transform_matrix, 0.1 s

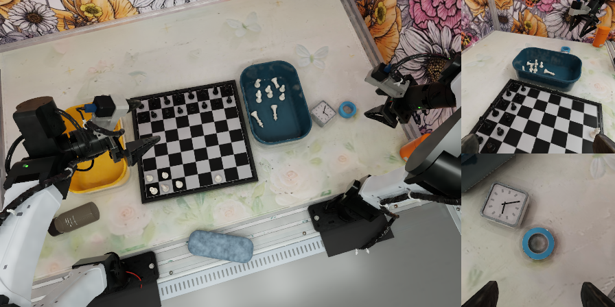R 234 -441 97, 41 36 -84, 70 -72 3, 71. L 282 122 219, 24 -93 -29, -97 -26 2, 91. Camera -3 14 792, 28 -8 -96, -27 -96 0
right matrix: 0.590 0.695 0.410 0.234 0.595 -0.718 0.361 -0.441 0.546 0.031 -0.837 0.097; gripper: 0.071
left matrix: 0.095 -0.967 0.239 0.282 -0.273 -0.256 -0.927 0.122 0.957 0.023 -0.288 0.219; gripper: 0.091

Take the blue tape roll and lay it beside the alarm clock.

right matrix: 0.581 0.706 0.404 0.235 0.574 -0.708 0.411 -0.421 0.577 -0.007 -0.817 0.094; gripper: 0.072
left matrix: 0.095 -0.967 0.239 0.282 -0.273 -0.256 -0.927 0.121 0.957 0.023 -0.288 0.219; gripper: 0.092
